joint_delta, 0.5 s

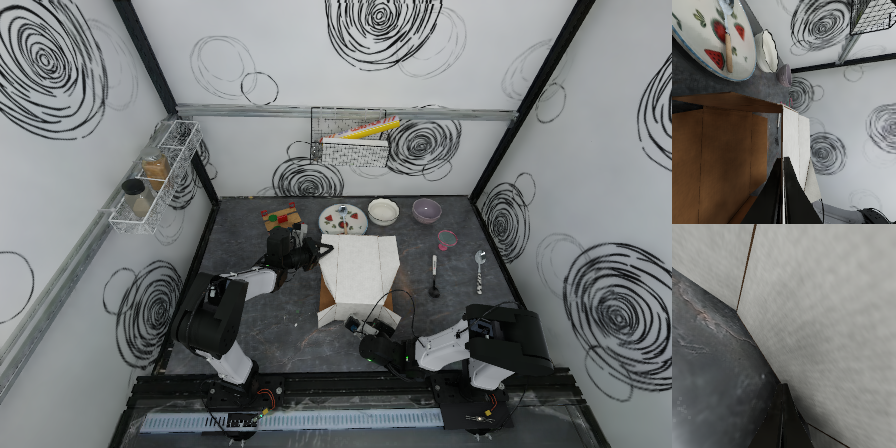R joints 76 94 23 23 41 0, 176 -31 21, 75 33 -57, 64 -58 50, 0. L joints -16 94 42 29 43 -65, 368 79 155, 46 -84 -27, 0 -31 95, 3. Camera -138 82 884, 64 -3 -77, -2 -100 2

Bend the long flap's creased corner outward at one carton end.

R601445551325566612500 L501499499504495498497
